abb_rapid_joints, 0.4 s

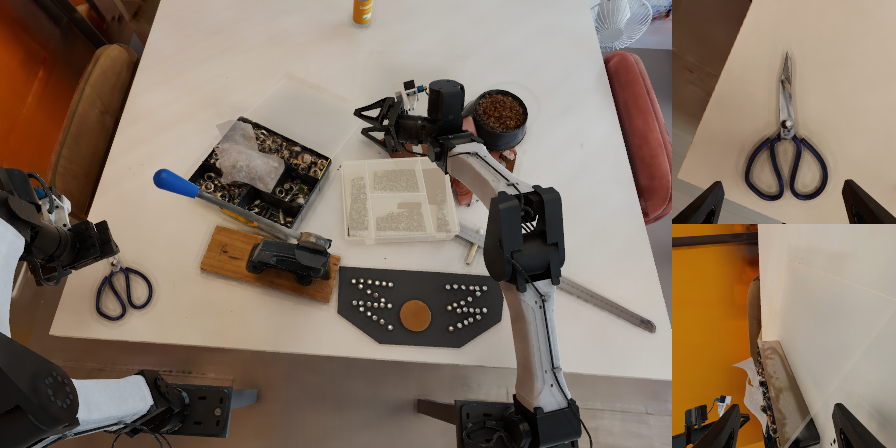R joints 15 153 120 4 -53 62, 592 -14 69, 30 91 -28, -2 -29 -96, 66. L joints 34 89 64 -58 0 4, 244 476 92, 11 8 -99, 49 -87 -1, 85. Camera 58 25 779, 38 1 -93, 5 -100 1
T_ROB_R: MoveAbsJ [14.7,152.9,120.2,3.9,-53.2,61.5], vmax, fine, tool0;
T_ROB_R: g_MoveTo 66.1;
T_ROB_L: MoveAbsJ [34.2,88.7,64.3,-57.9,-0.1,4.4], vmax, fine, tool0;
T_ROB_L: g_MoveTo 84.9;

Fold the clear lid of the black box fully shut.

T_ROB_R: MoveAbsJ [14.9,154.9,120.3,7.0,-52.7,61.9], vmax, fine, tool0;
T_ROB_R: g_MoveTo 66.0;
T_ROB_L: g_MoveTo 85.1;
